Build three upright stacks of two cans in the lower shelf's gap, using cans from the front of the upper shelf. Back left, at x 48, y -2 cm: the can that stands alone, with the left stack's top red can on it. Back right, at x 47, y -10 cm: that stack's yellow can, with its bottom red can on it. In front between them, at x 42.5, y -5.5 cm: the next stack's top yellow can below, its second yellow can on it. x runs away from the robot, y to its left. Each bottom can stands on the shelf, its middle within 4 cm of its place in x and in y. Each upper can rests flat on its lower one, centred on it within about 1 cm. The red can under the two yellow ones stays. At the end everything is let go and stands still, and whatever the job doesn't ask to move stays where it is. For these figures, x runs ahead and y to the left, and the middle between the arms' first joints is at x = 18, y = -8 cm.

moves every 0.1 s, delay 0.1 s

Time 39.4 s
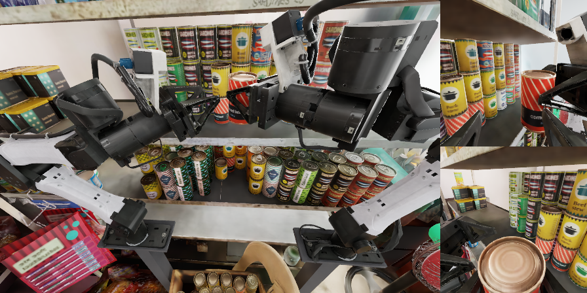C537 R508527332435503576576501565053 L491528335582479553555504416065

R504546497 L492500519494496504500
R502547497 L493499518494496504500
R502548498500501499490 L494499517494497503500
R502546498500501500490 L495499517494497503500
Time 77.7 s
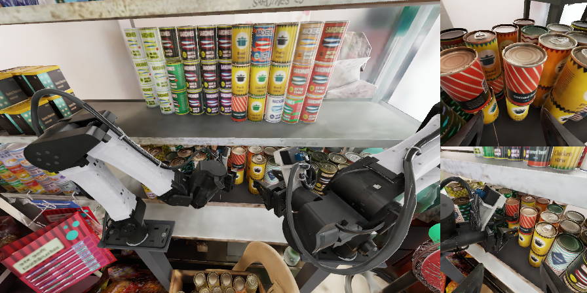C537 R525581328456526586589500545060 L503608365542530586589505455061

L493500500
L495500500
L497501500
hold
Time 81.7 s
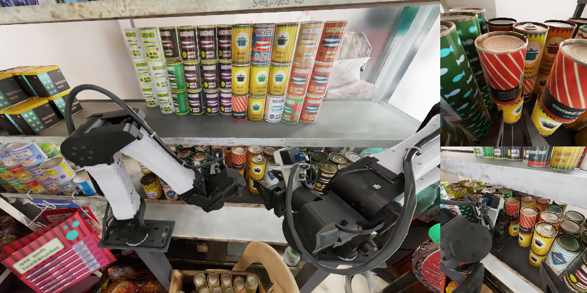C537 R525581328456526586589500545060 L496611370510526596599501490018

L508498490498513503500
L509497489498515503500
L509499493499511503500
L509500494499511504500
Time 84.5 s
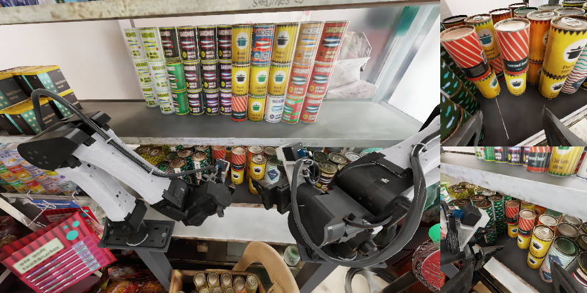C537 R526577329455525586588498547083 L499610350539534586588513455064

R497467496502496502500 L493462468500505488500
R498473497501497502500 L498467479500502487500
R497467497502496502500 L496457479500505488500
R497460497502494502500 L491448474501509491500
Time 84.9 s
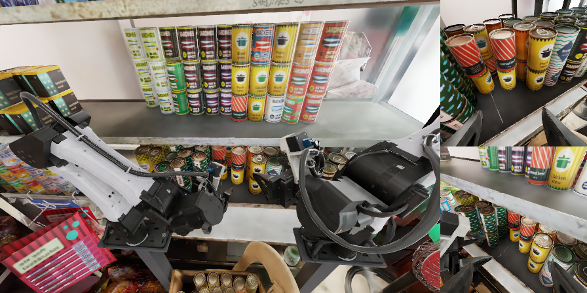C537 R526571328452524585587498550083 L497603340548533582584511446064

R496450497502493503500 L491430476501511489500
R495448498502493502500 L493422483501510487500
R491451499503493500500 L493420494503508489500
R489454501503493498500 L492422499505508493500
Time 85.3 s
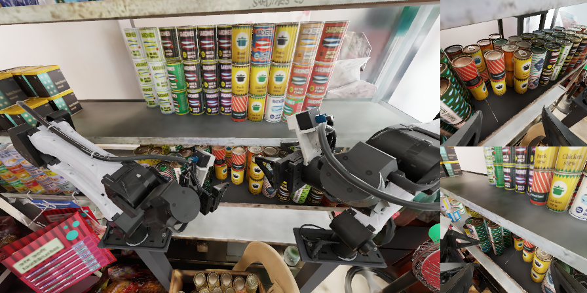C537 R525556328446520582584504554083 L494582332563527573575502434064

R487456503503493497500 L492423504507508496500
R485456504502493497500 L493425505508509497500
R480457504502492496500 L497428512510509496500
R477459504501492496500 L501430520512508494500
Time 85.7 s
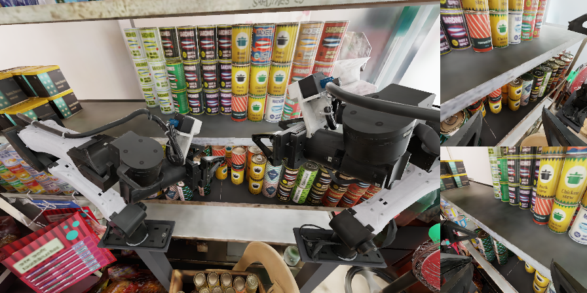C537 R522542330444518581582502557083 L492558334571517569570497429064

R475460503500492497500 L505437529516506493500
R474460503500491498500 L510443534519505492500
R474460504500491499500 L515451536521505492500
R474460504500491499500 L520458536522506492500
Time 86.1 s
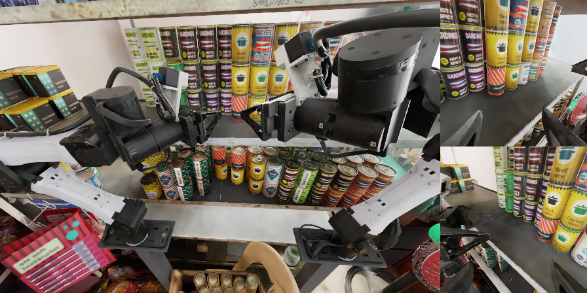C537 R515530333442520579581500559083 L491537349568494573573493432064

R478464502499492500500 L524469530520507495500
R481469501499492500500 L526478524517508497500
R483475500499493500500 L524483520514508497500
R489479500500494502500 L516489510509507498500
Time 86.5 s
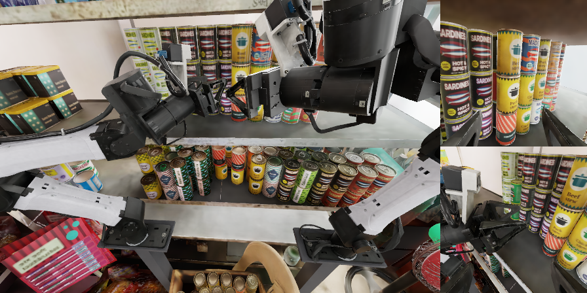C537 R508522335440522577578498562083 L496527362565473571573498432064

R491483499500495502500 L513489509508506498500
R493484499500496502500 L508484510508504496500
R493483500500496502500 L507484513507502496500
R494485500500496502500 L507486511506502496500
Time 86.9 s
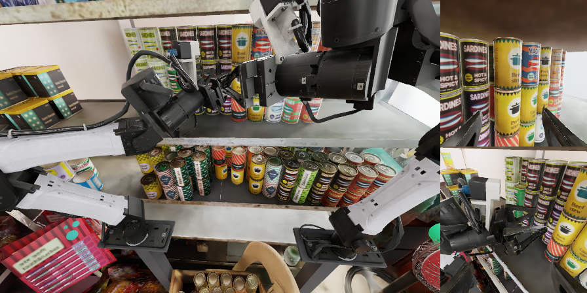C537 R506519336438522575577498564083 L501526367566467567571501430064

R494487500499497502500 L504482508505502495500
R495488499499497502500 L502483505504502496500
R495489499499497502500 L501481504504502496500
R496489499500497502500 L499479504504501495500
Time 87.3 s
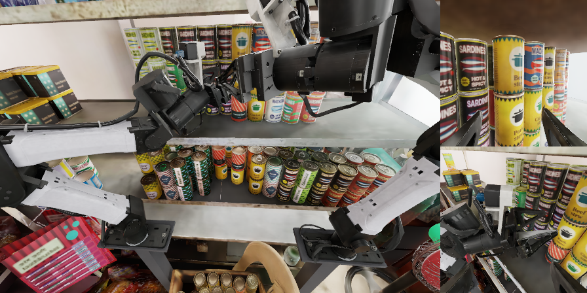C537 R505518336438522575576498564083 L503525370566464566571502430064

R496489499500497502500 L499479505504501495500
R496489500500497502500 L499480505504501495500
R496488500500497502500 L499480505504501495500
R497490499500497502500 L499482502503501495500
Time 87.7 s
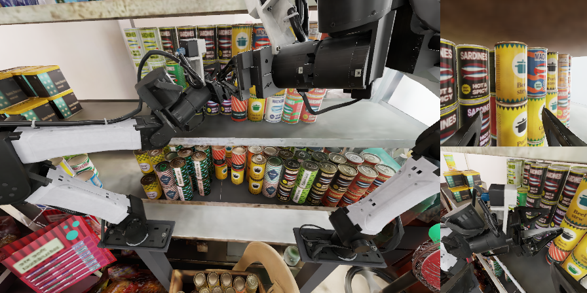C537 R505517336437522575576498565083 L503523372565460565571502430064

R497491498500497502500 L498484500502501496500
R498492499 L497485499502501497500
R498492499 L497485499502501497500
R498492499 L497485499502501497500
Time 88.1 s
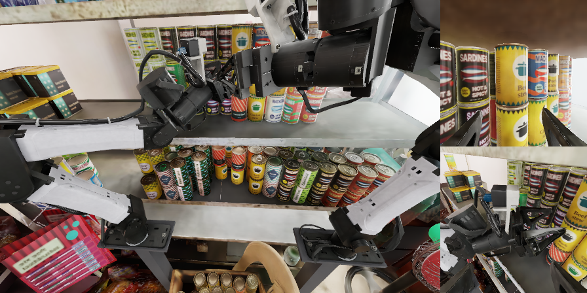C537 R505516336437522574576498565083 L503523372565460564571502430064

R498493499 L496485499501501496500
R498495499 L497489500501501497500
R498497499 L498494500
R499498500 L499497500
